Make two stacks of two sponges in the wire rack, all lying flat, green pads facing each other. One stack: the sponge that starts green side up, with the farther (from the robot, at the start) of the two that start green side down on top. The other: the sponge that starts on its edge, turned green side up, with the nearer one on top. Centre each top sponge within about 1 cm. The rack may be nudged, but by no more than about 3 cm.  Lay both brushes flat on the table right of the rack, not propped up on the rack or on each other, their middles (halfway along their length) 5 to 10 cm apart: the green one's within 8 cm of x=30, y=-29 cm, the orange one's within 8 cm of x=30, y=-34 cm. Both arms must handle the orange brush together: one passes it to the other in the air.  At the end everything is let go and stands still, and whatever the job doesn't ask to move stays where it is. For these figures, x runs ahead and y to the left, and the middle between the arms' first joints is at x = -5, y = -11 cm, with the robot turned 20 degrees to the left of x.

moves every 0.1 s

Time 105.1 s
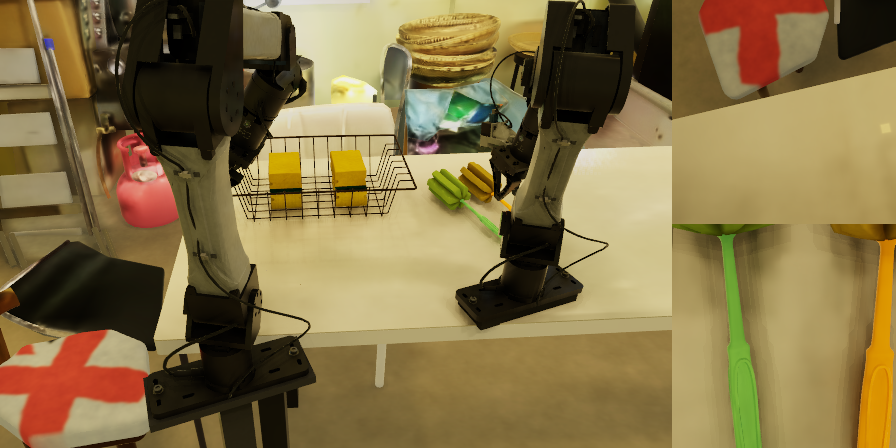C532 R583623469488597522591502541040 L454602433446584506513501599077

R529462510514495503500
R528462510515494503500
R529463510515494503500
R529464510514493503500
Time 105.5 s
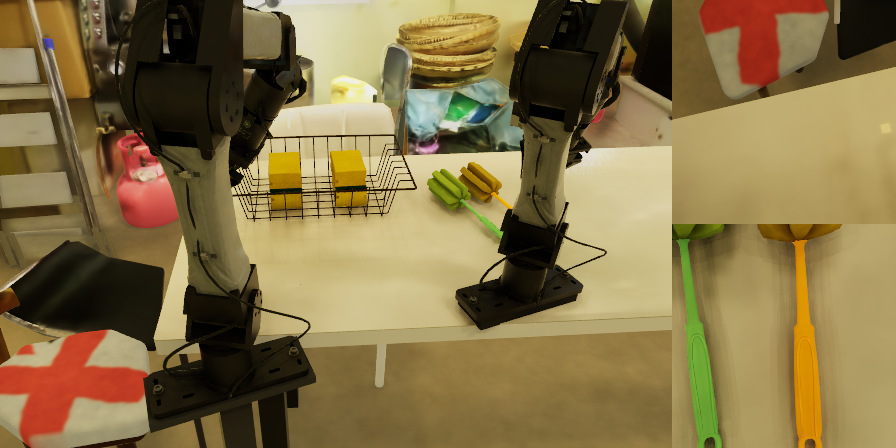C532 R592615469485594531591502541040 L454602433446584506513501599077

R529466509513493503500
R528468509513494502500
R526469509512494502500
R516477509510495501500
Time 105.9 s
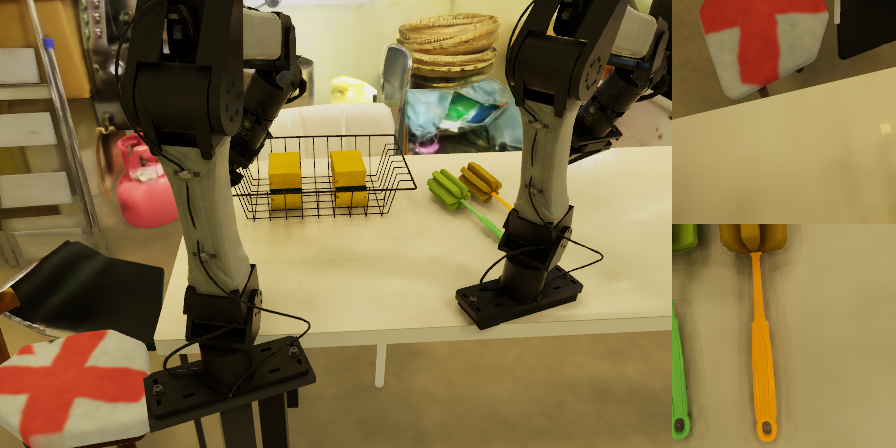C532 R603606470479590539591503542040 L454602433446584506513501599077

R508484509508495499500
R502489506505496499500
R502490505504498499500
R503490505503499499500
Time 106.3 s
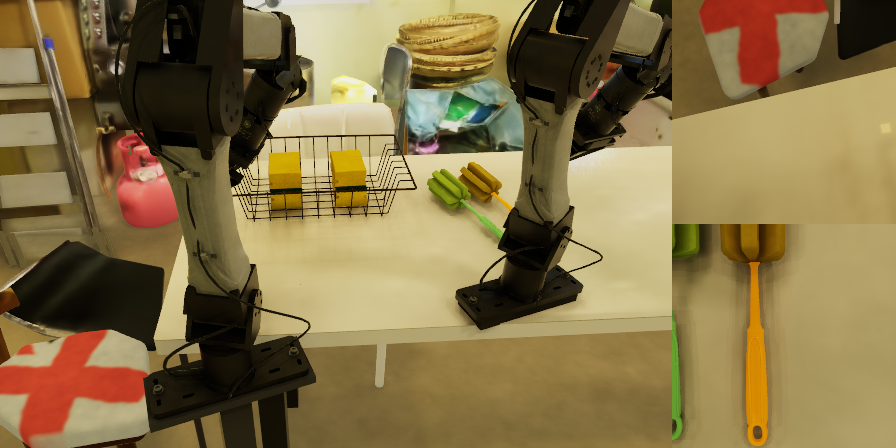C532 R603605471478588541589501546040 L454602433446584506513501599077

R503490505503500499500
R503493504
R502496502
R501498501
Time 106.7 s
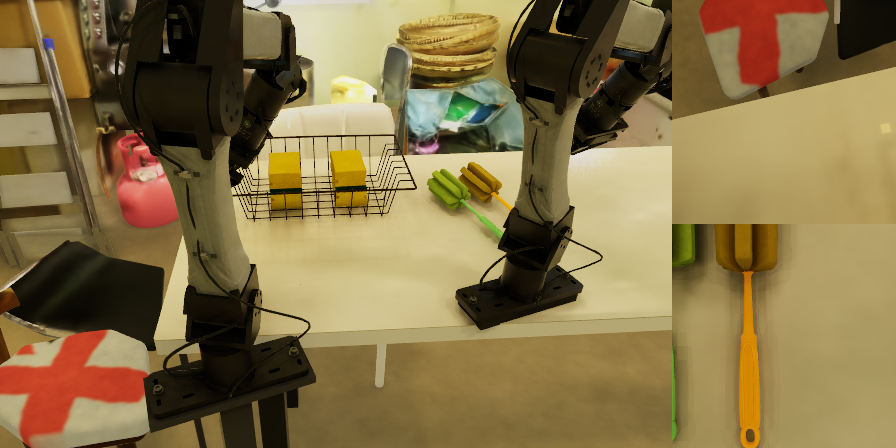C532 R604603472478587543589499546040 L454602433446584506513501599077

hold
hold
hold
hold
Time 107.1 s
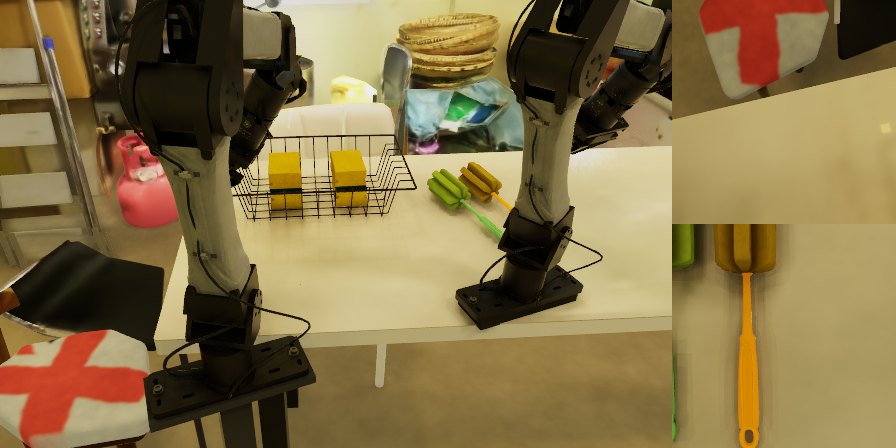C532 R604603473478587543589499546040 L454602433446584506513501599077

hold
hold
hold
hold
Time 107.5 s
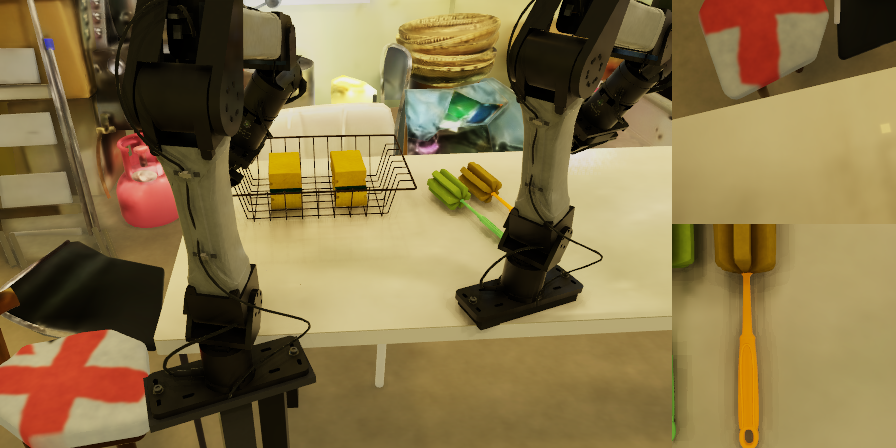C532 R604603473478587543589499546040 L454602433446584506513501599077

hold
hold
hold
hold
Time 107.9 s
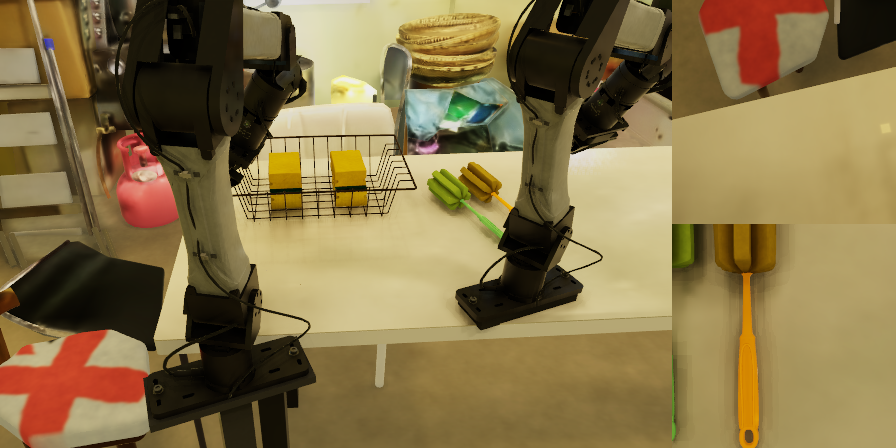C532 R604603473478587543589499546040 L454602433446584506513501599077

done
